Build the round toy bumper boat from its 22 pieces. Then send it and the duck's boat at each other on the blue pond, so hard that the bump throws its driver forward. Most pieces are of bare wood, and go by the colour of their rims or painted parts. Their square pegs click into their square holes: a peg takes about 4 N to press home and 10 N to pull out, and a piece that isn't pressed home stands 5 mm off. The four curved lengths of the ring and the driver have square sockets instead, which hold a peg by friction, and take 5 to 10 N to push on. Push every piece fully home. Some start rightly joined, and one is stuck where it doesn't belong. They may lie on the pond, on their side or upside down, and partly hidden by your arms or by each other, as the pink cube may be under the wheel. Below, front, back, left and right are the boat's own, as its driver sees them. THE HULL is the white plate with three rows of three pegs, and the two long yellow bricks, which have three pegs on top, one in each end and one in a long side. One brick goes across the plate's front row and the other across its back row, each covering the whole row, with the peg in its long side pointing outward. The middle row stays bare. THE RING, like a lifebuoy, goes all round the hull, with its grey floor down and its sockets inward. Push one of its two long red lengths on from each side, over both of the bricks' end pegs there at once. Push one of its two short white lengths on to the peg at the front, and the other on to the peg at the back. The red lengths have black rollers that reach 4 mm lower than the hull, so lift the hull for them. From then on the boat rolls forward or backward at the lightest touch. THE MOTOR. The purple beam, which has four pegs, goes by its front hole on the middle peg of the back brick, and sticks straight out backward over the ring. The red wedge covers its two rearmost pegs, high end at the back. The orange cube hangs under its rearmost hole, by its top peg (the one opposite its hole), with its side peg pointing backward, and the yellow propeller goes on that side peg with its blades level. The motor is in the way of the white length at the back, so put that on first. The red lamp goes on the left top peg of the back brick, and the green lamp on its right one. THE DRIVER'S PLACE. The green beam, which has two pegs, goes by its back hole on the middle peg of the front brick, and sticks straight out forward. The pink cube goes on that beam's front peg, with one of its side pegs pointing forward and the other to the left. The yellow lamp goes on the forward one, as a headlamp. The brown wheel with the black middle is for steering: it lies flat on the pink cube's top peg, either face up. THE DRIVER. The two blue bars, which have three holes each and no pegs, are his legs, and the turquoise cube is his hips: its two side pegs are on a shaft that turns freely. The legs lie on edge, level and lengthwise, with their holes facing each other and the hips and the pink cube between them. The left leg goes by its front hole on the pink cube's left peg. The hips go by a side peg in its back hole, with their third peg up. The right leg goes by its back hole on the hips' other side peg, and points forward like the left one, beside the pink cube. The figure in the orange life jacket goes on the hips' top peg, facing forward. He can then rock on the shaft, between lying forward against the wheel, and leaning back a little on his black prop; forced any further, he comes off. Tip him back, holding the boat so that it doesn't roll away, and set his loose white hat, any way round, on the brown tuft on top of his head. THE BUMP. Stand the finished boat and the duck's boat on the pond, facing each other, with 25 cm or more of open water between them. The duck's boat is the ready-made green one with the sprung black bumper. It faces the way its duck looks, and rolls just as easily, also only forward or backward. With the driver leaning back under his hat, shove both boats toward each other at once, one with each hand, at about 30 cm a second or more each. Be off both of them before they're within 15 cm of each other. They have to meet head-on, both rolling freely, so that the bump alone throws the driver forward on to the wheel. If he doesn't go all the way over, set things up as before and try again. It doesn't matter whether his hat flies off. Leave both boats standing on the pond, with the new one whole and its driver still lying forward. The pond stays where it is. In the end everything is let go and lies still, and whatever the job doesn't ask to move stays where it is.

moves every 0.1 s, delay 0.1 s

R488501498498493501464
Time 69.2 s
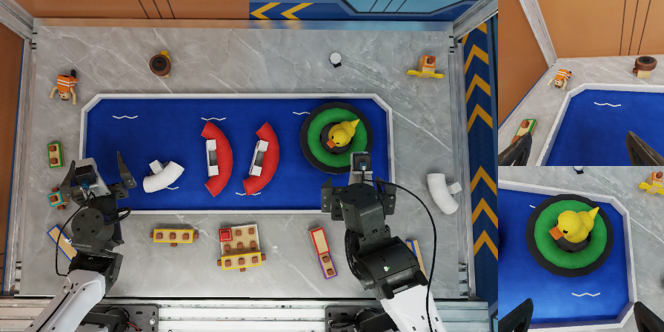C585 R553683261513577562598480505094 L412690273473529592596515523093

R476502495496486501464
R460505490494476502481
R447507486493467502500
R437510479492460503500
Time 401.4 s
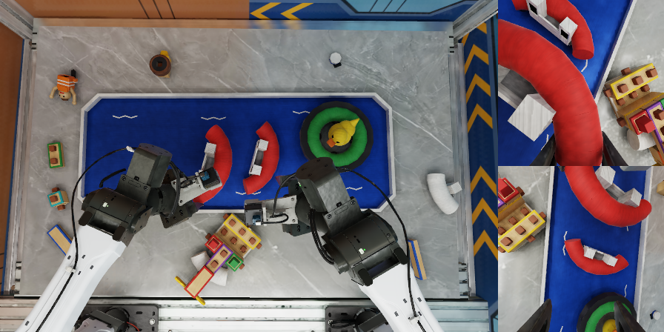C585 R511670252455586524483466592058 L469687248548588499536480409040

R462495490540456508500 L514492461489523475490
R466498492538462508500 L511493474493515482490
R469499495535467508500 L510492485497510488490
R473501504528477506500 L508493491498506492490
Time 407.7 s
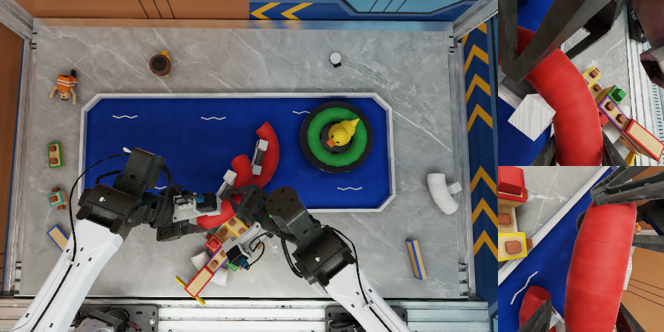C585 R490684250430566528447426542058 L473684237565573478507466406040

R501496502
R501496503
R501496503
R500496502
R500496502
R500496502
R500496502
R502492505501503501500
R504489509502504502500
R503491506501503502500
R501493503501502501500
R499495501500501501500
R499495501
R500495501
R500495502
R500495502
R500495501
R500495501
R500495501
R500495502
R500495502
R500495502
R500495501
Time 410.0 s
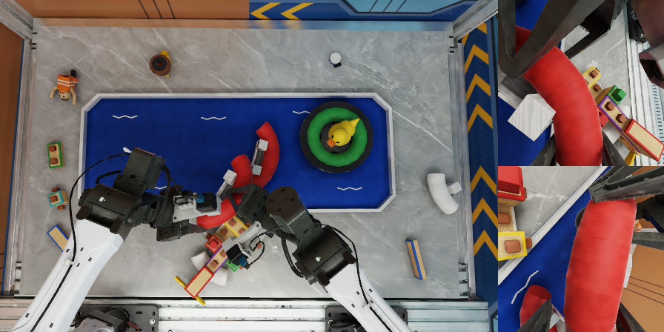C585 R490684250430566529448426543058 L474684237565573478507466406040

R500495501
R500495501
R500496501
R500496501
R500496501
R500496500
R500496501
R500496500
R500496500
R500496500
R500497501
R500497501
R500497501
R500497500
R500497500501500500460
R500497500501500500460
R501498500500500500461
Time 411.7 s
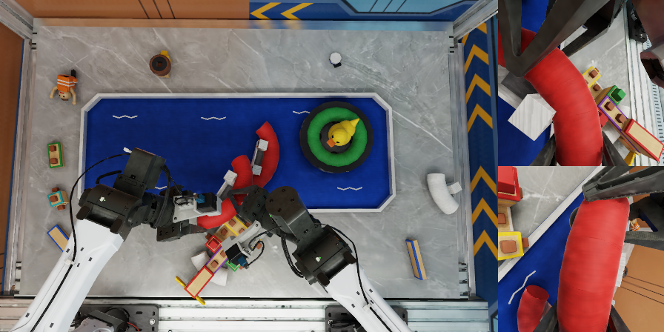C585 R489683251430565529448426542040 L474684236565573478506466406040

R501499500500500500461
R501499500500500500461
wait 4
L500500501500500500523
L500500500500500500523
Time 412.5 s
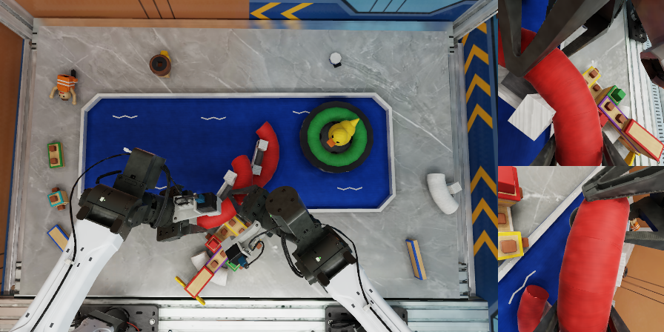C585 R489683251430565529448426542039 L474684236565573478506466406041

L500500501500500500522
R500497500
R499497501
R499496501
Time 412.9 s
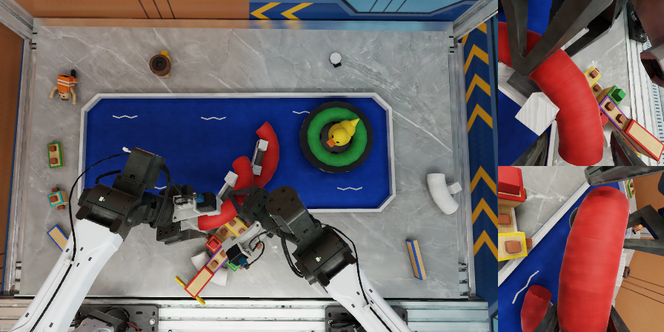C585 R490684250431566528448427543039 L474684237565573478507466406062

R499496501
R499497501 L494494502
R499497501 L487489504
R499497501 L479482505498500501500
R499496501 L474480503496501503500
R499497501 L473483502493504502494
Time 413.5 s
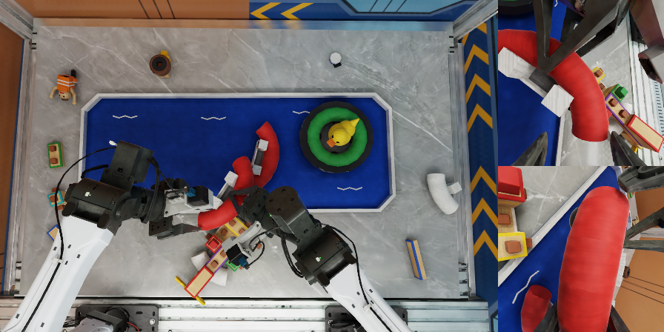C585 R490684250431566528448427543039 L470679241566573481508469405062

R499497501 L472487502490506500494
R509498501 L470507497494513495500
R518500501 L469522491499519489500
R527501500500500500490 L493537484509531488500
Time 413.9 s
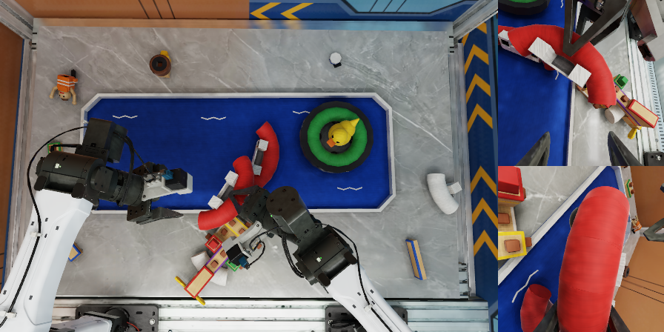C585 R492682251431565530449426543039 L459677247567570476501467406057

R529506497 L518546483517542488500
R533509495499501494490 L540542483520545491500
R537511495499504490490 L548537487521542492500
R546509496499509488490 L539529490517533495500
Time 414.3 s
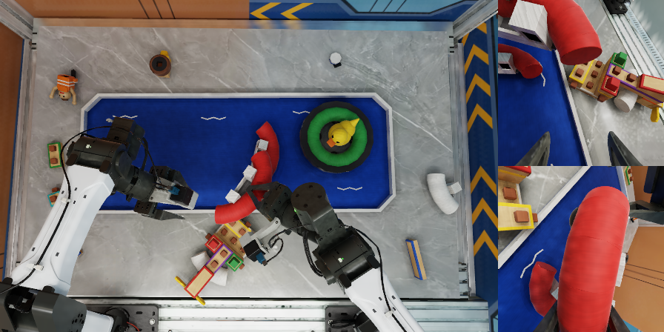C585 R501681253433566534450426544039 L465689244563568463466481408057

R554508499499513486490 L530523494514526497500
R561506505496521491490 L522519494510520499500
R562503510494526497490 L517518493507516501500
R537497520492522506490 L512518490505512503500
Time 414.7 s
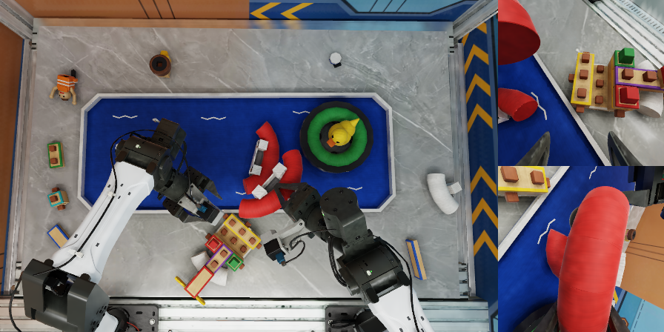C585 R519677255445570546454429553039 L477696243557570457441498420057

R510490528493516514490 L510518488503510504500
R484491524494507514490 L508516487500507504500
R470490518496500513490 L506516485497503504500
R477495510498499508490 L500514487497501504500
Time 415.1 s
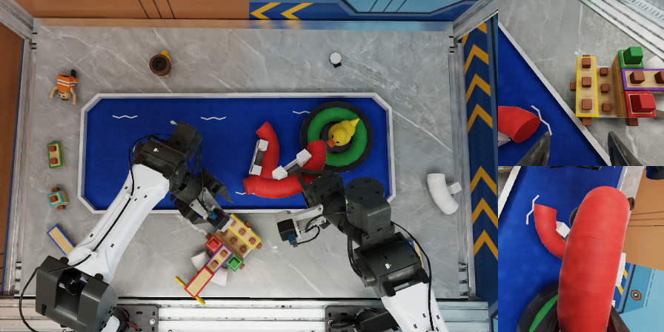C585 R522675262446568550469429563039 L482698242555571456435503424057

R486499504498499505490 L496511490497501505500
R494502503 L495507492497500505500
R495502503 L495505493497500505500
R495502503 L495505493497500505500
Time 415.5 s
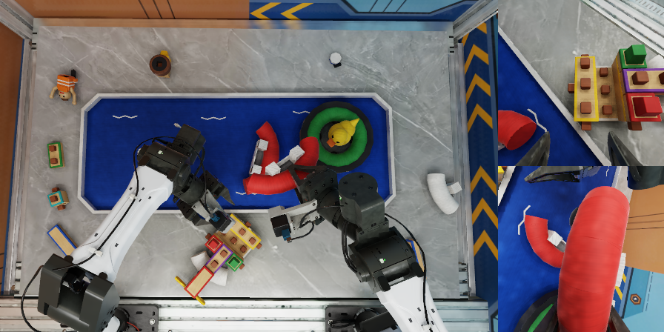C585 R519674263444567550471428563039 L482700241554571455435503424057

R495502502 L495505493497500505500
R495502503 L495505492497500505500
R494502502 L495505492497500505500
R494502502 L495505493497501504500
R494502502 L495505493497501504500
R495502503 L495505493497501504500
R495502503 L495505492497501504500
R495502503 L495505492497501504500
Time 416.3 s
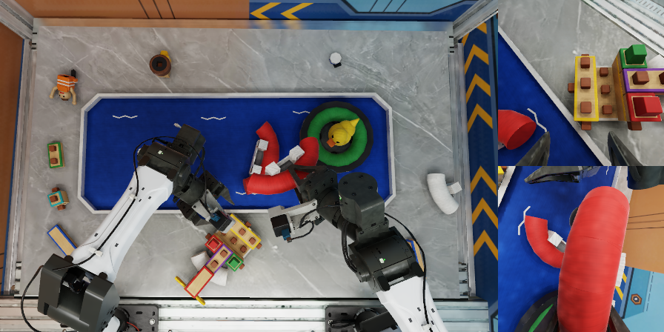C585 R519674263444567549471429564039 L482700241554571456435502424057

R496501503 L495505492497501504500
R496501503 L495505493497501504500
R496501503 L495505493497501504500
R496501503 L496504493497501504500
R496501503 L496504492497501504500
R496501503 L496504493497501504500
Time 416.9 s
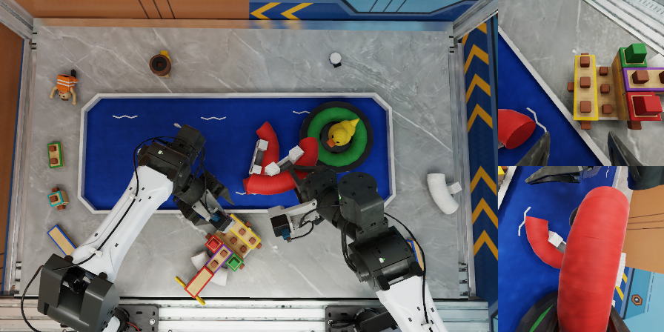C585 R519674263444567549471429564039 L482700241554572456435502424057

R496501502 L496504492497500503500
R497499502 L497503492497500503500
R498499501 L497503492497500503500
L497502494497500503500
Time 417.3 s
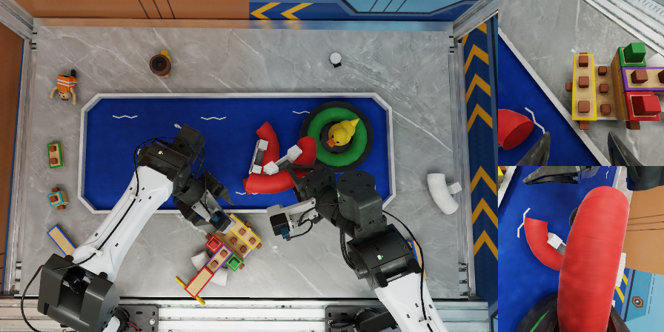C585 R518675263443566549471429564039 L482700241553572455435501424057

L497502494497501503500
L497502494497501503500
L497502494498501503500
L497502494498500503500
L500505492498501503500
L501508490498501504500
L502510489498501504500
L502509490498501504500
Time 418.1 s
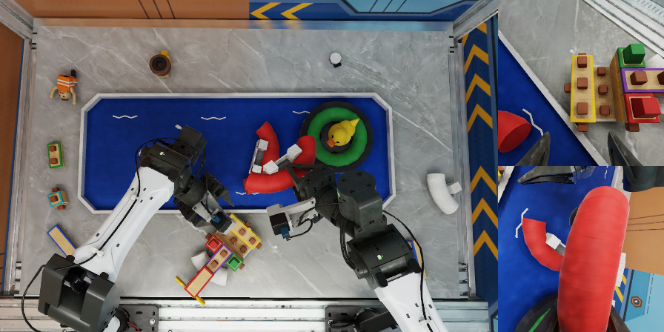C585 R518674263443566549472428563039 L482702239552572454434500425057

L502508492499501503500
L502509493
L501506495499500502500
L500503497498499501500
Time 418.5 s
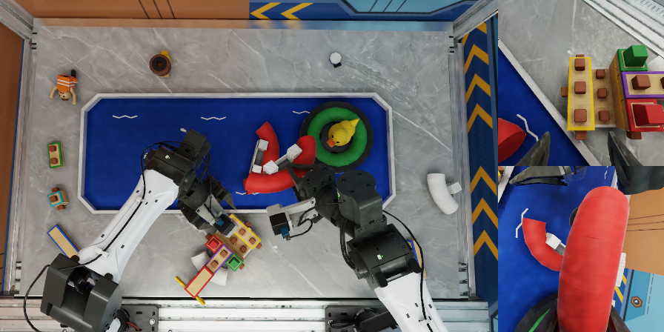C585 R518674263443566549472428563039 L483703238552572454434499425057

L499501498
L499501497
L499501497
L500501497
L500501497
L500501496
L499501497
L499501497
L499501497
L500501496
L500501496
L500501496
L499501497
L499501497
L499501497
L499501497
L499501497
L499501497
L499501497
L499501497
L499501497
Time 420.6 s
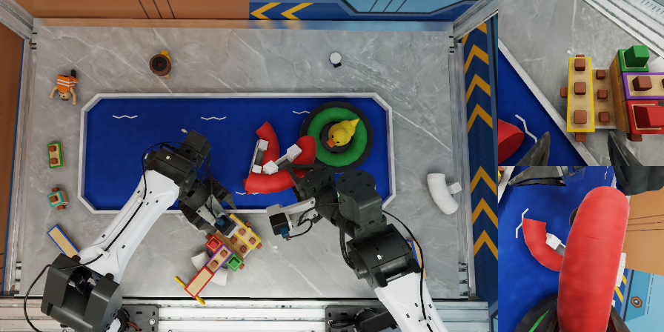C585 R518674263443566549471428563039 L483703238552572454434499425057

L500501498
hold
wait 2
L505504495
L509508491499500499500
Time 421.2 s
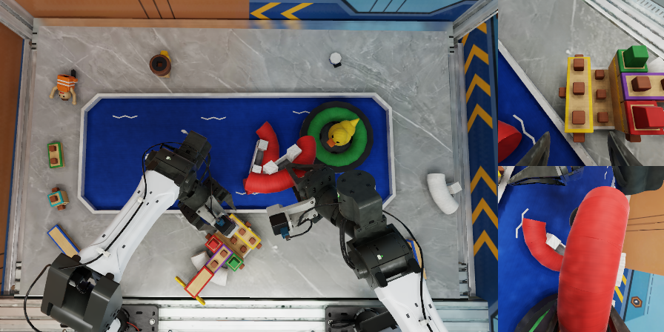C585 R518674263443566549471428563039 L483703238551572453435498424057

L509508492
L511508494
L511507497
L510507497
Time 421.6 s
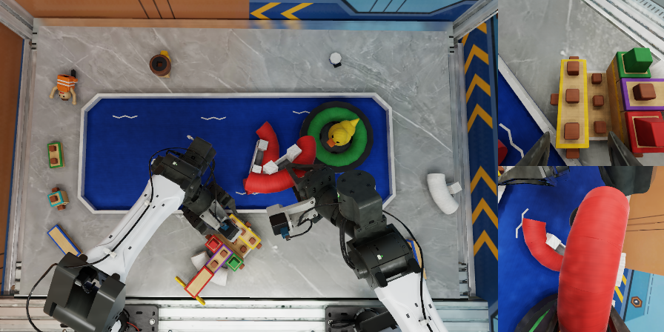C585 R518674263443566549471428563039 L484707235550572452434496425057

L510506497501500498500
L510505499
L510505498
L508505498
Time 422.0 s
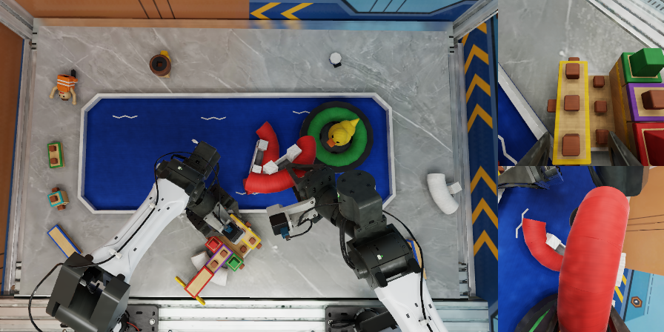C585 R518674263443566549471428563039 L486709233550572452434496425057

L505501501
L503498504501500498500
L502497504
L503497504
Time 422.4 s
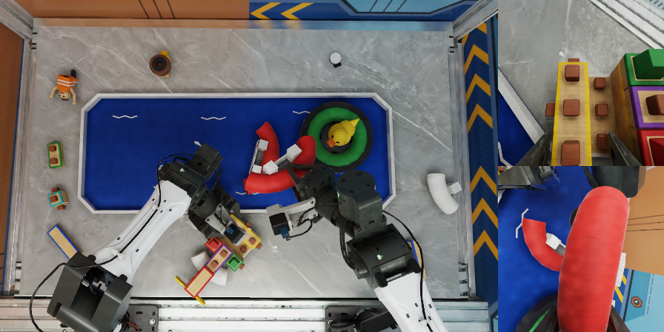C585 R518674263443566549471428563039 L487710233550572452434496425057

L503497503
L503497503
L503497503
L503497503
L503497503
L503497503
L503498502
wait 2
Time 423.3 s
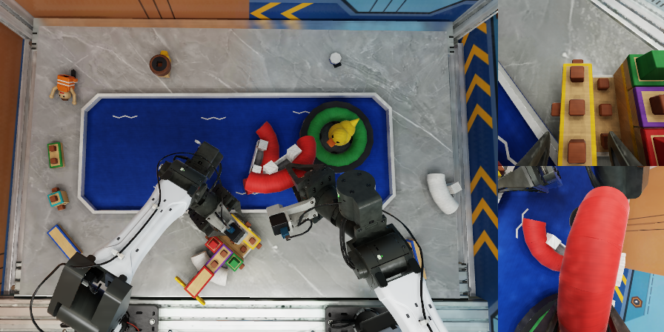C585 R518674263443566549471428564039 L487709234551572453434497425057

hold
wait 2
L500500500500500500460
L500500500500500500460
L500500500500500500461
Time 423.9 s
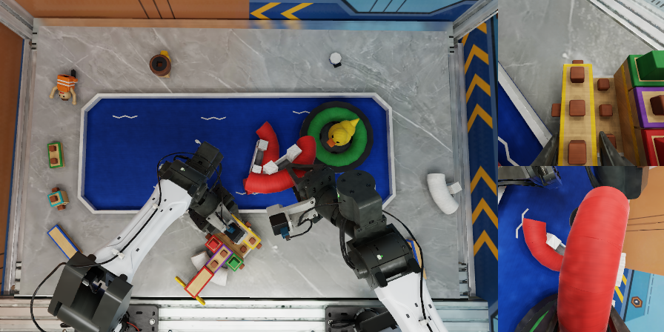C585 R518674263443566549471428564039 L488709234551572453434498425031

L499500499500500500470
L499500499500500500470
L499500499500500500470
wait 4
L500491499
L500482499
L500474499
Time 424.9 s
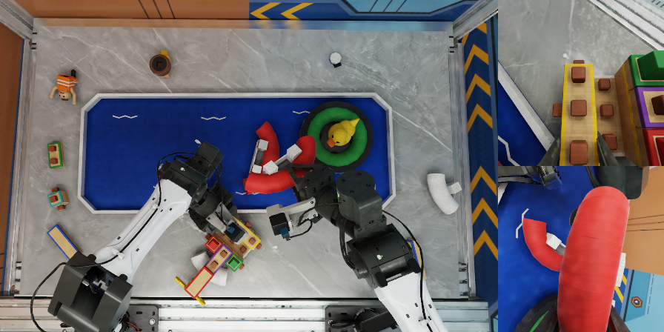C585 R518674263443566549471428564039 L488709234551572453434498425031

L500467499
R507500492500499501490 L497462499500498501490
R514501484499498501490 L494459500500497502490
R513502474501494509490 L485460496500496505490
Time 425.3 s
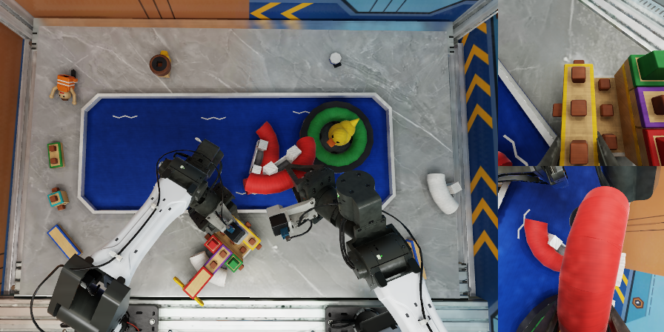C585 R519677261442567547471430565039 L488705234550572452433498426031

R508496470504489517490 L477463493499495507490
R494497464508480524490 L465464490499493511490
R480495463512473529490 L457464487498491514490
R466493460519464528490 L446462485498488517490
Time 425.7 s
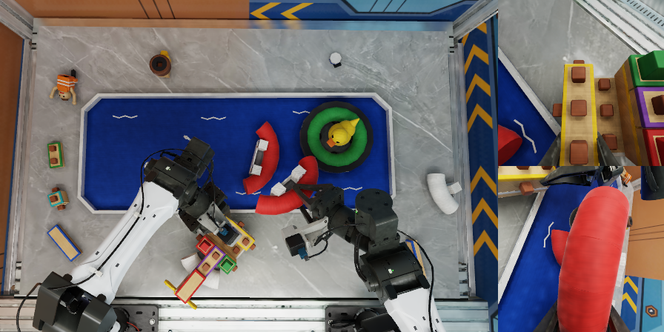C585 R521682250426556538477426563039 L481697235548576457436497423031

R459489459525459526490 L439460483498486520490
R455482469533459521490 L438456492499480519490
R456482476538461516490 L439453500500476517490
R458480489539469511490 L460457518500471509490
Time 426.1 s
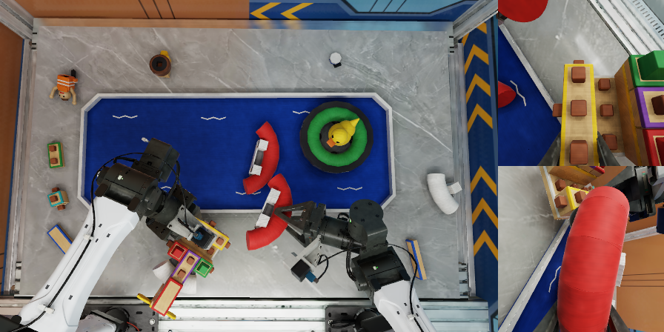C585 R508685239407533515475412539039 L463686235543584467451491413031

R462479500538478508490 L480460534500468502490
R469479507528487506490 L507467536499472495490
R475479510520494505490 L524474532496476491490
R487483508512498503490 L531482523494482489490
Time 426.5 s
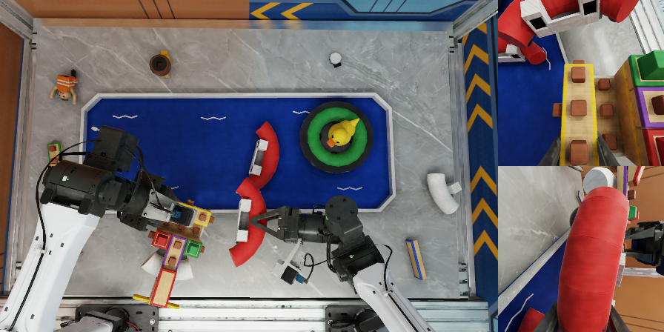C585 R498682238403525504476404511039 L459676246549585482475494403031

R496489506507500502490 L531485518493485489490
R500493507505501501490 L521486510495490491490
R500493507504501501490 L512485505497492493490
R500494507504501500490 L507486502499495495490
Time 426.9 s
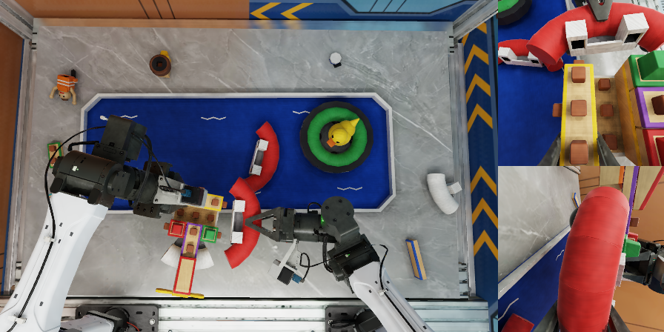C585 R496681238403523503477403507039 L464677249554582482484489402031

R500494506504501500490 L506487502500496495490
R500494506504501500490 L507487501500497495490
R500494506503501500490 L507487501500497495490
R500494507503501500490 L507487501500497495490
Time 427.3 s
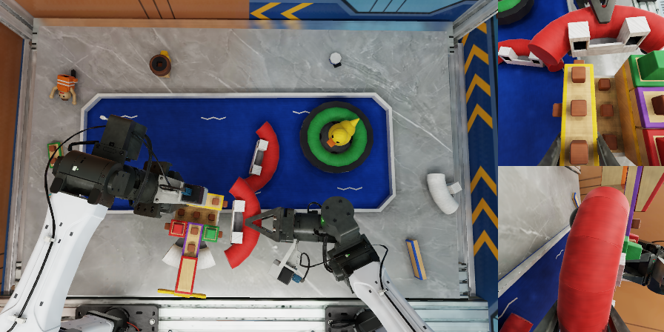C585 R496681238403523503477403506039 L465676250554582482485489402031

R500494507503502500490 L506487501500497495490
R500494507503502500490 L506487501500497495490
R500494507503502500490 L507487501500497495490
R501495507503502500490 L507487501500497495490
R501494507503502500490 L507487501500497495490
R500495506 L506487501500497495490
R500495506 L507487501500497495490
R500495506 L506487501501498495490
R500495506 L506488501501498496490
